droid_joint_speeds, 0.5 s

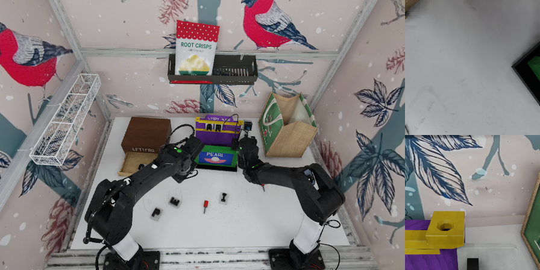R joints 31 104 54 42 37 5, 479 -141 194, 98 -12 -14, -12 -99 1, 6. L joints -38 94 74 -54 -15 -82, 312 128 136, 35 5 -93, 69 -68 23, 39. Camera -128 72 919, 63 -3 -78, -2 -100 2

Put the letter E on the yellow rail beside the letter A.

[0.00, 0.00, 0.00, 0.00, 0.00, 0.00, 1.00, 0.26, -0.03, -0.17, -0.12, 0.43, -0.09, 0.57]
